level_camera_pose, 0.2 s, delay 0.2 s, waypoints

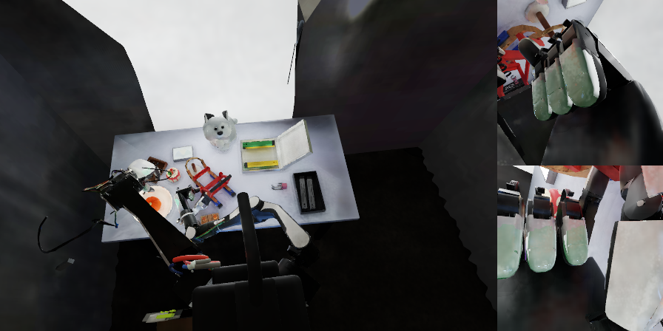R -237 1229 536, 49 64 59, 77 0 -63, 13, tips 30 85 67, 35 48 73, 15 70 -3, 30 67 -19, 44 66 -31. L -430 1131 529, 24 97 -8, 32 0 95, 39, tips 7 -107 87, 6 -43 90, 16 -80 19, 36 -79 13, 54 -79 7. Camera 1281, -1 88 48, 100 1 0
R441807384549564559577500437013t500500500i500500500m500500500r500500500l500500500 L393783382524597492532500595039t500500500i500500500m500500500r500500500l500500500

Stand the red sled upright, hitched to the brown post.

R443808386552561560575501434000t500501500i500501500 L393783382525596492531500595043t500501500i500499500
